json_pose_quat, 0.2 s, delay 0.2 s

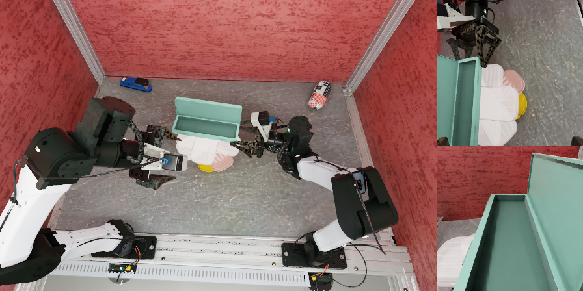R 307 -37 228, 14 99 -2, 99 -14 -2, 66. L 139 112 374, 30 -67 -68, -87 11 -48, 84. Camera -139 2 916, 51 1 -86, 4 -100 1
{"right": {"position": [0.307, -0.037, 0.228], "rotation": [0.464, -0.544, -0.461, -0.525], "gripper": 0.066}, "left": {"position": [0.139, 0.112, 0.374], "rotation": [0.083, 0.543, -0.740, 0.388], "gripper": 0.084}}

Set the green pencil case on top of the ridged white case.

{"right": {"position": [0.305, -0.037, 0.209], "rotation": [0.460, -0.544, -0.461, -0.529], "gripper": 0.053}, "left": {"position": [0.139, 0.112, 0.375], "rotation": [0.083, 0.543, -0.740, 0.389], "gripper": 0.085}}
